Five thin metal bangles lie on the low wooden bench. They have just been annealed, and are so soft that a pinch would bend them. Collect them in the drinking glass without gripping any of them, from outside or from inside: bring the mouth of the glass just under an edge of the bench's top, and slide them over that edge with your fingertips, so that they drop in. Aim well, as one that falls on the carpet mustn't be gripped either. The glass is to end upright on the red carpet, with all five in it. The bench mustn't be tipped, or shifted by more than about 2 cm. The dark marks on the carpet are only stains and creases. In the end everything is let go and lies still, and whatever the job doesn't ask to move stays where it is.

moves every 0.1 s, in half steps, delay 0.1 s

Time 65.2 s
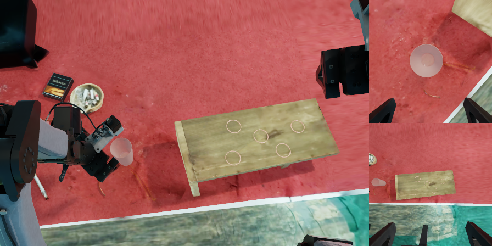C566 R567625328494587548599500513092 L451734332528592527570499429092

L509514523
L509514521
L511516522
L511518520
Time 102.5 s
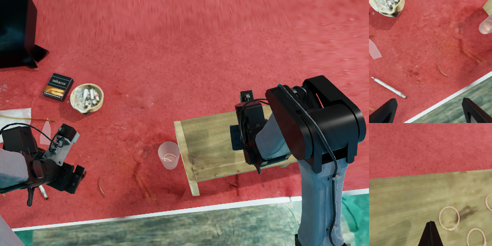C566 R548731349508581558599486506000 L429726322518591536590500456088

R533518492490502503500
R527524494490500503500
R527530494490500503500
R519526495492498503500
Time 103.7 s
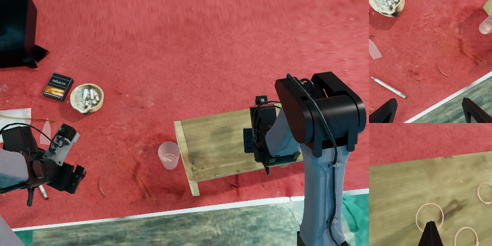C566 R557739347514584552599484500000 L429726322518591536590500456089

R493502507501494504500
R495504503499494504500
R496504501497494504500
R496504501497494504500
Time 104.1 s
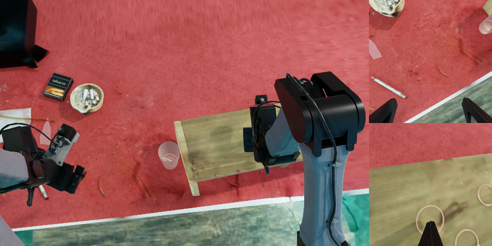C566 R556739348513584553599484500000 L429726322518591536590500456089

R494504501497494504500
R494504501497494504500
R494504499497494504500
R496504499497494504500
R496504499497494504500
R496504499497494504500
R496504499497494504500
R496512501497494504500
R496520501497494504500
R498526502497496504500
R498526500
R498522498
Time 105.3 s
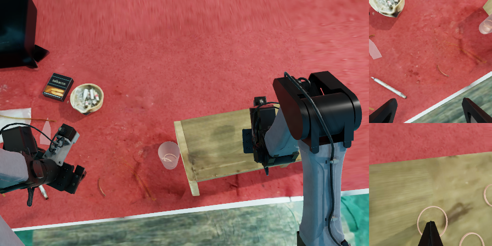C566 R556742348512585552599485501000 L429726322518591536590500456089

R499520496
R493514495502494502500
R485516488498492502500
R464512481496486501500
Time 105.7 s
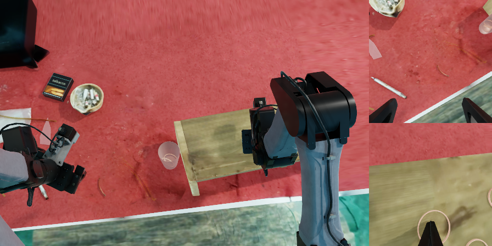C566 R556744349511583555599486501000 L429726322518591536590500456089

R443510474496480501500
R419508471498474502500
R412508466498472502500
R414508462498472502500
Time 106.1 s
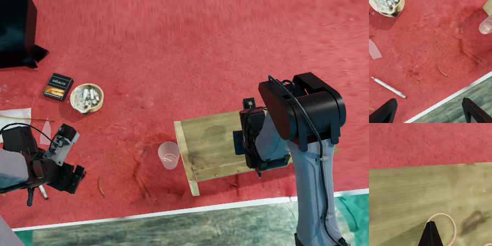C566 R547743349506581558598485510000 L429726322518591536590500456089

R419508461498474502500
R421508461500474502500
R421508461499474504500
R419506461501476504500
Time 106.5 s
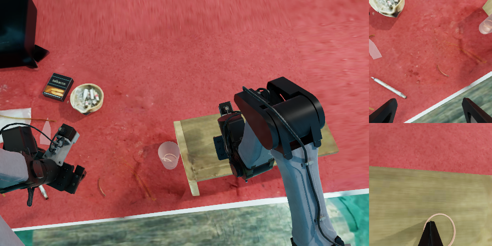C566 R533742348497579561596486524000 L429726322518591536590500456089

R419506461501476504500
R418506463501476504500
R420508467501478504500
R423508469499478504500
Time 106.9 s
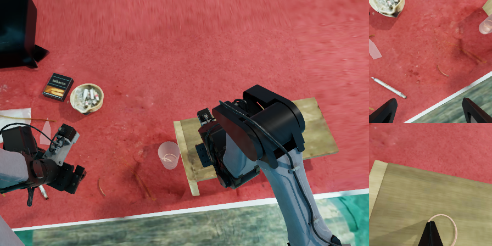C566 R519741344487576564592486536000 L429726322518591536590500456089

R421510471499480504500
R425512470497480504500
R428514468497480504500
R432518467495480503500
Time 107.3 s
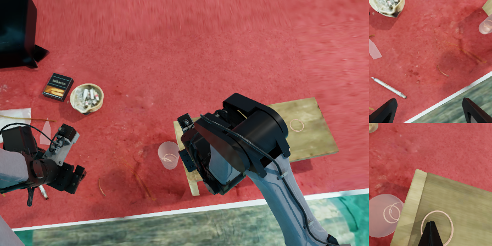C566 R508740343479573565588485544000 L429726322518591536590500456089

R432520467495480503500
R430520464494480501500
R430518466496480501500
R434506467494480499500
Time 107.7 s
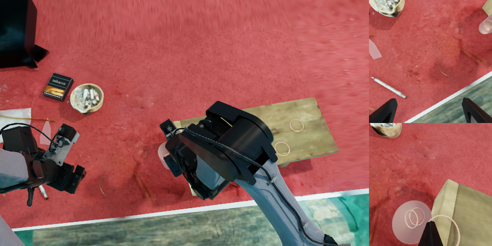C566 R494740340470571564583487554000 L429726322518591536590500456089

R439492474494482499500
R464458483490488497500
R483424494491494495500
R522402503491506495500
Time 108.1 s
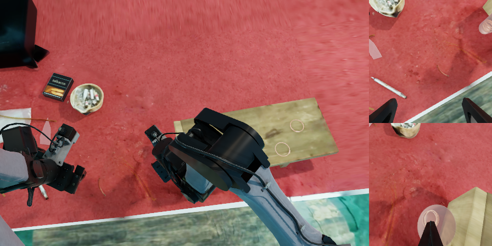C566 R487739336466572560579487560000 L429726322518591536590500456089

R556402506489516494500
R596454493483522492500
R619500486480528487500
R622522478479530489500
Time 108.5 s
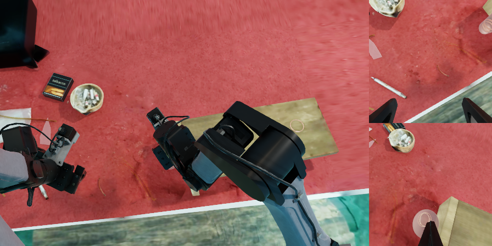C566 R492724340469572562582488556000 L429726322518591536590500456089

R586514479485522492500
R578498488490524497500
R579488499494526499500
R595490499494530499500
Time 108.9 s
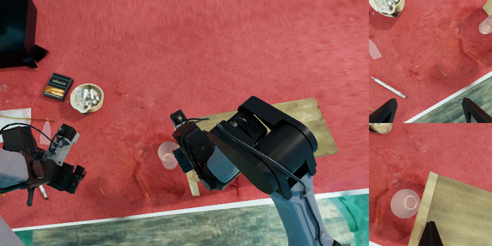C566 R504729337478578558587488548000 L429726322518591536590500456089

R579490499496526499500
R577490498496526497500
R579488499496526499500
R593488501496530497500
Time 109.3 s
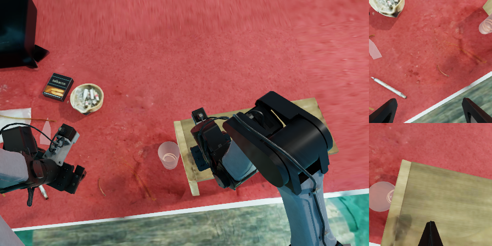C566 R518730337487581557592489537000 L429726322518591536590500456089

R579490499496526497500
R577492496496524497500
R579492495496526497500
R594492495494528497500
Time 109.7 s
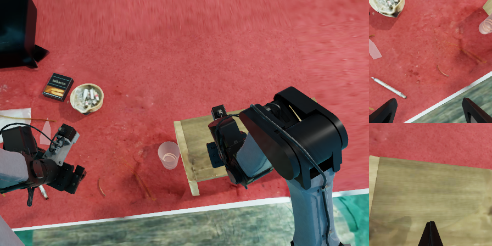C566 R530731338495583556596489525000 L429726322518591536590500456089

R575490496496524497500
R573492494496522497500
R576494490494522497500
R590496488492526497500
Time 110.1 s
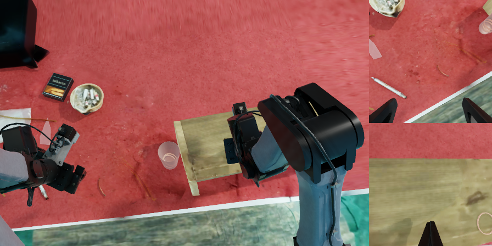C566 R542731339503584555599489512000 L429726322518591536590500456089

R574494490494522497500
R569496485492518497500
R571500481490518497500
R581502481488520496500
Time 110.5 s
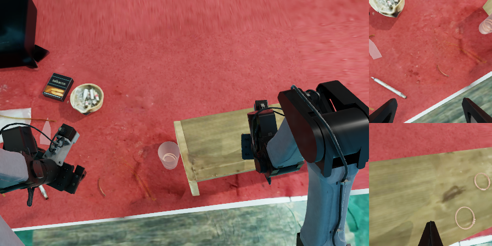C566 R554732340511584553599488499000 L429726322518591536590500456089

R569502479488516496500
R551512479488510498500
R537518481488508498500
R535524483490506499500
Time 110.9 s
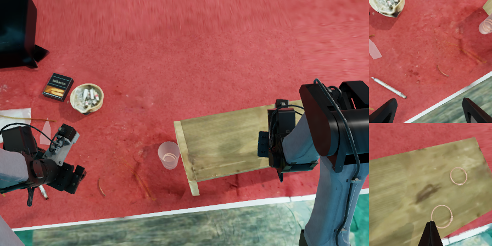C566 R566732340518585550598487487000 L429726322518591536590500456089

R532528484490506501500
R524524489492504501500
R510518499
R501516504
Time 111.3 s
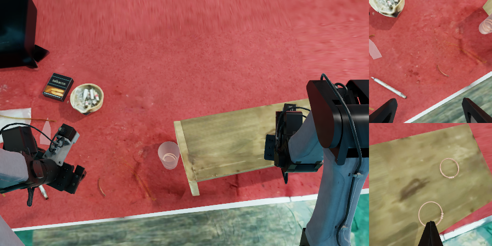C566 R571736338521587545597485483000 L429726322518591536590500456089

R498518502
R498518502
R497518504
R497514506
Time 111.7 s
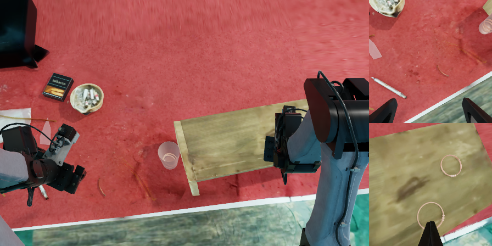C566 R571739337521587544598485483000 L429726322518591536590500456089

R497508506
R497502504
R497500504
hold
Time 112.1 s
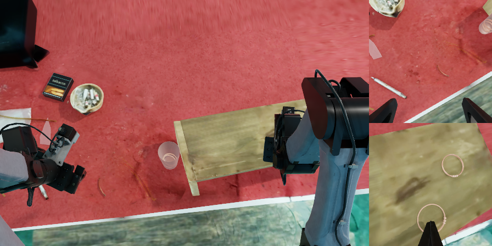C566 R571740338521587545597485483000 L429726322518591536590500456089

hold
hold
hold
hold
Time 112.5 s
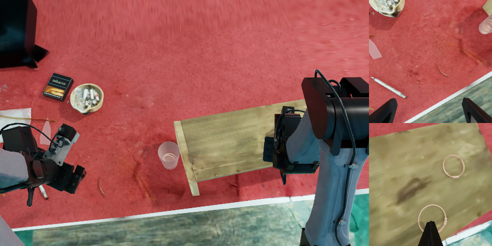C566 R571740338520587545598486484000 L429726322518591536590500456089

hold
hold
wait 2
R502508500
R502516502
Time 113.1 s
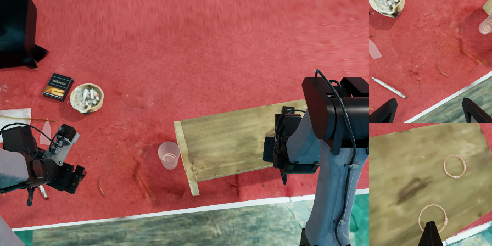C566 R570740338519587545598486485000 L429726322518591536590500456089

R502520500
R500520498
R501518496
R499516494
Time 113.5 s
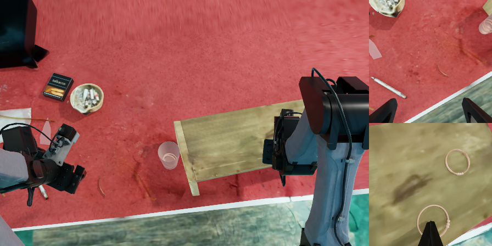C566 R571744337520588544598486485000 L429726322518591536590500456089

R491512495502496500500
R479510489498494500500
R455508486496486499500
R431506485498478500500
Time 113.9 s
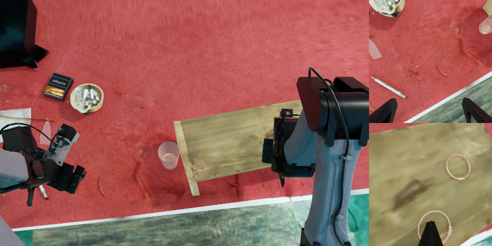C566 R570744339520585548598486485000 L429726322518591536590500456089

R413504486500470500500
R411504484500470500500
R412504482500470502500
R414504480500470502500
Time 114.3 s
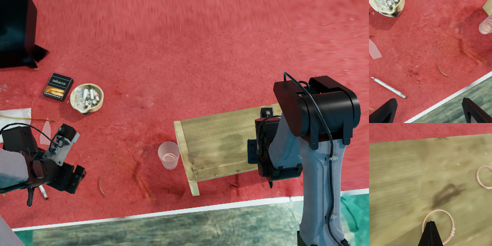C566 R558743341513583554599485499000 L429726322518591536590500456089

R412504480500470502500
R412504482500470502500
R409504484500472502500
R409504488502472502500
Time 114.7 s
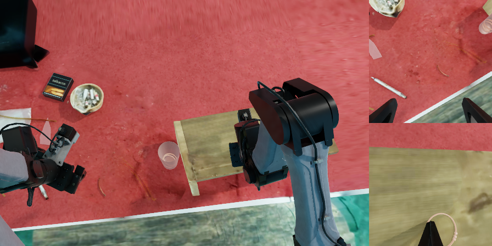C566 R544742341504581558598486514000 L429726322518591536590500456089

R407504489503474505500
R409504490503474505500
R409504490503474505500
R409504490503474505500
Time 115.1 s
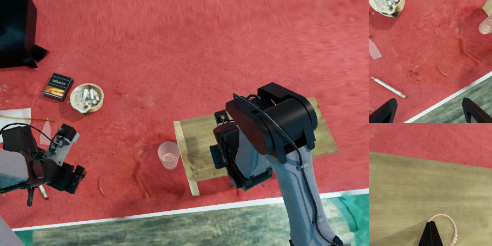C566 R530741342494578562595486527000 L429726322518591536590500456089

R409506488503474505500
R409506484503474505500
R414508478501476504500
R417510473500476502500
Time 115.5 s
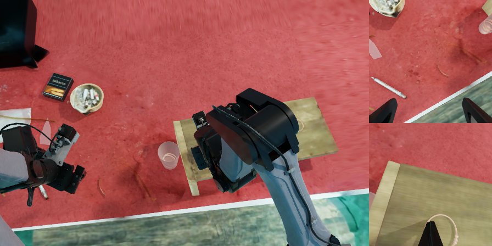C566 R515740343484574565591487538000 L429726322518591536590500456089

R421512469498478502500
R426514466498478500500
R430518464496478499500
R430520462496478497500
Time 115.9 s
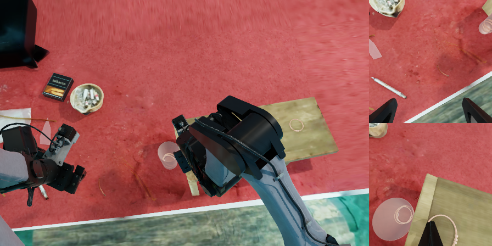C566 R502740342474571566587487548000 L429726322518591536590500456089

R432518465496480497500
R432518463496480497500
R444492470495482495500
R452470479495484493500
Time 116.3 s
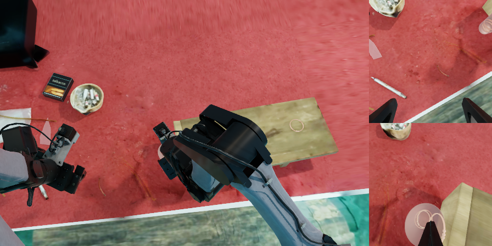C566 R491741339467570563582489556000 L429726322518591536590500456089

R477434491493492491500
R485392506493496495500
R514394516494504497500
R555428513493512495500
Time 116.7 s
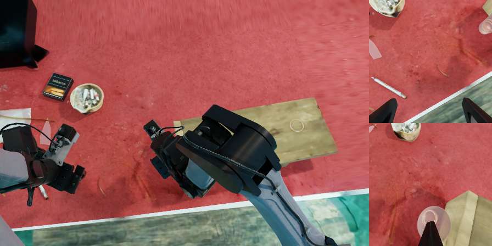C566 R486732338465572560579488561000 L429726322518591536590500456089

R589476502485516488500
R610510493482518485500
R602508494485518490500
R593498501489516494500
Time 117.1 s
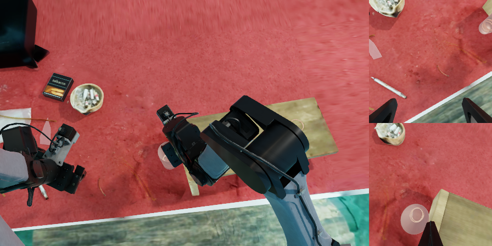C566 R498727342472575560584488553000 L429726322518591536590500456089

R564490501494512497500
R562486502494512499500
R568488503494512499500
R580490505494514499500
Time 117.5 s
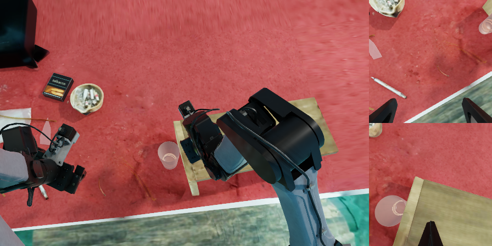C566 R510729344480578559588489546000 L429726322518591536590500456089

R566488505496512497500
R564488505496512497500
R564486505496512499500
R578490507496516499500
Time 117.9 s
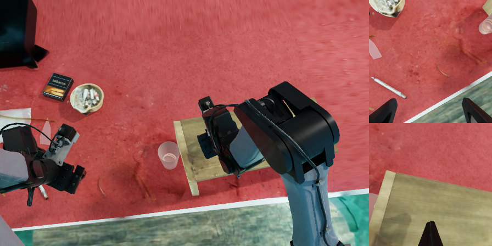C566 R522730346486580558592489538000 L429726322518591536590500456089

R566490503496514497500
R562490502496512497500
R564490503494512497500
R578494503492514497500
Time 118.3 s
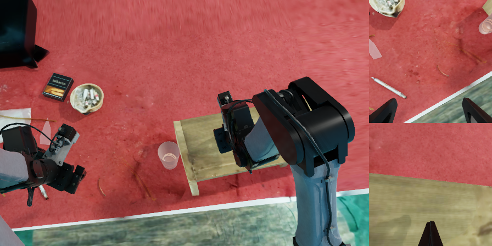C566 R533731349492581558595489529000 L429726322518591536590500456089

R567494499494512497500
R563494498494510499500
R563496498492510499500
R574498502490514499500
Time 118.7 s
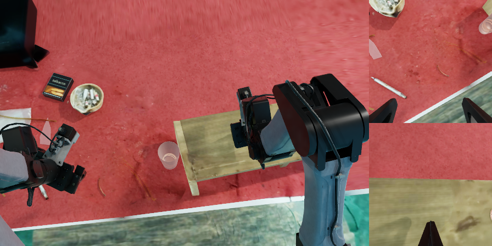C566 R546731351498582557597488520000 L429726322518591536590500456089

R563498500492512499500
R558498506492512497500
R559498510492510499500
R571500514492514499500
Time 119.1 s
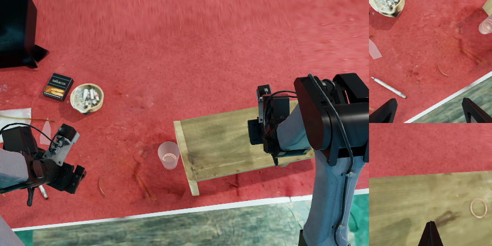C566 R558732353504583555599488511000 L429726322518591536590500456089

R562504506492512499500
R561510500488512498500
R559518498486510498500
R567520499484512500500
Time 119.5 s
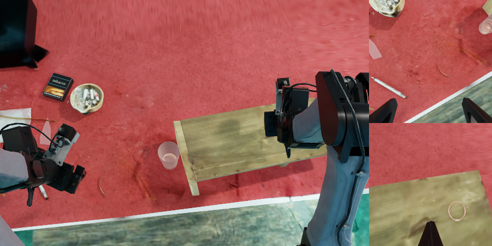C566 R570731357510583555599487502000 L429726322518591536590500456089

R559518494486512500500
R546526490486510500500
R532534490486506500500
R526538489486504500500
